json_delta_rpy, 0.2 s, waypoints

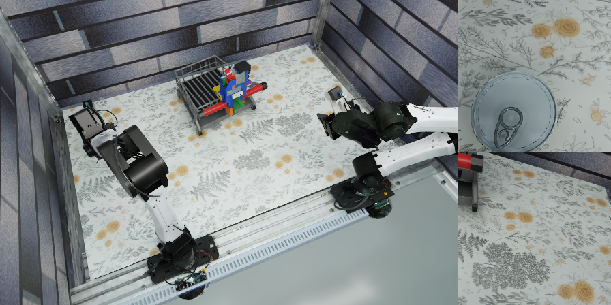R 183 -238 217, 92 -3 -39, 8 -96 26, 59. L 464 426 107, 77 -1 -63, -1 -100 0, 47. Camera -344 303 955, 55 -22 -81, -38 -92 0

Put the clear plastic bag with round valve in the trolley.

{"right": {"position": {"x": 0.0, "y": -0.2, "z": 0.0}, "grip": 0.64}, "left": {"position": {"x": 0.3, "y": 10.2, "z": -17.6}, "rotation": {"roll": 0.3, "pitch": 0.4, "yaw": 2.0}, "grip": 0.51}}
